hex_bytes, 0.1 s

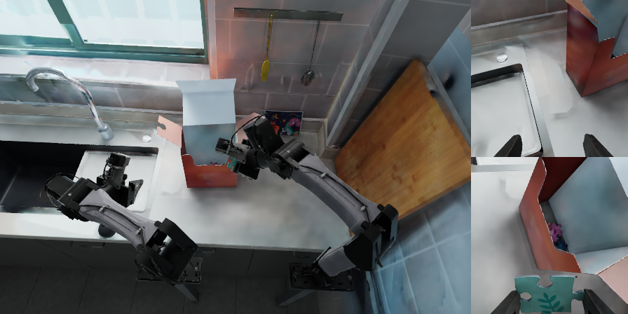R 18 712 447, -49 77 40, 30 -29 91, 55. L -299 736 390, 29 58 76, 93 -1 -35, 53. Camera 967, 2 84 54, 100 -2 0

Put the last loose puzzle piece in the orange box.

8C58BC8DE7DC7ED8717978008008008008008006BF
